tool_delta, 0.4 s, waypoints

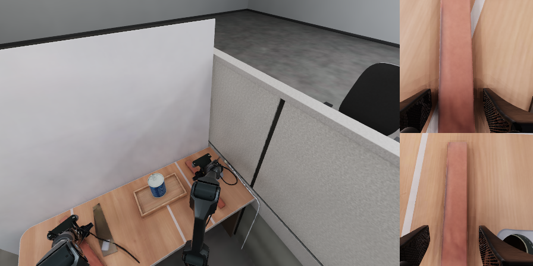R 11 914 621, -29 86 43, 83 0 55, 55. L -574 960 292, -34 90 28, 62 -1 78, 57. Camera 973, 0 69 73, 100 0 0

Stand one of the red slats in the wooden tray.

R501499500500500500500 L494498505500498499443
